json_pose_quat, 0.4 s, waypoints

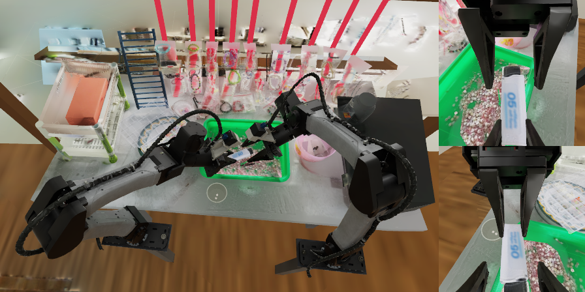R 252 -17 168, -34 79 -52, 92 39 -2, 54. L 231 34 162, 33 -78 -53, -92 -40 2, 25. Camera -125 49 871, 48 3 -87, 10 -99 2
{"right": {"position": [0.252, -0.017, 0.168], "rotation": [0.414, -0.486, -0.722, -0.265], "gripper": 0.054}, "left": {"position": [0.231, 0.034, 0.162], "rotation": [0.271, 0.735, -0.474, 0.402], "gripper": 0.025}}

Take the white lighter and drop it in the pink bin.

{"right": {"position": [0.252, -0.014, 0.168], "rotation": [0.411, -0.486, -0.724, -0.267], "gripper": 0.039}, "left": {"position": [0.230, 0.034, 0.161], "rotation": [0.271, 0.735, -0.474, 0.401], "gripper": 0.020}}
